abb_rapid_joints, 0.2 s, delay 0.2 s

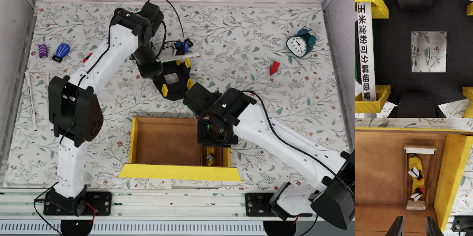R joints 48 91 75 -75 -3 50, 171 -95 122, -5 1 -100, -2 -100 -1, 27. L joints -25 131 120 -75 10 45, 402 80 94, -1 -19 -98, -94 -33 7, 30. Camera -6 11 867, 31 -1 -95, 1 -100 1
T_ROB_R: MoveAbsJ [48.4,91.2,74.6,-75.1,-3.4,49.8], vmax, fine, tool0;
T_ROB_R: g_MoveTo 27.4;
T_ROB_L: MoveAbsJ [-25.5,131.3,119.8,-75.2,10.3,44.6], vmax, fine, tool0;
T_ROB_L: g_MoveTo 29.9;

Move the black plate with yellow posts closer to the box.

T_ROB_R: g_MoveTo 27.1;
T_ROB_L: MoveAbsJ [-24.6,132.2,116.2,-66.4,18.3,64.1], vmax, fine, tool0;
T_ROB_L: g_MoveTo 19.0;
